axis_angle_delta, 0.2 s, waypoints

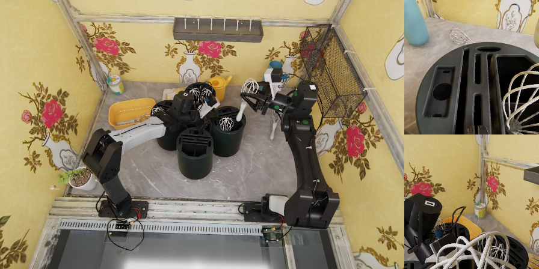R 319 -170 408, 43 90 0, 90 -43 -3, 48. L 339 -76 224, 32 -86 -40, -94 -34 -3, 1. Camera -199 -27 941, 53 1 -85, 3 -100 1

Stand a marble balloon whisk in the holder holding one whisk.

right position: 0.5 -0.1 -1.8; rotation: -0.16 -0.71 -0.69 1.6; gripper: 0.4
left position: -0.7 0.3 -2.3; rotation: 0.68 0.73 0.02 4.7; gripper: 0.2
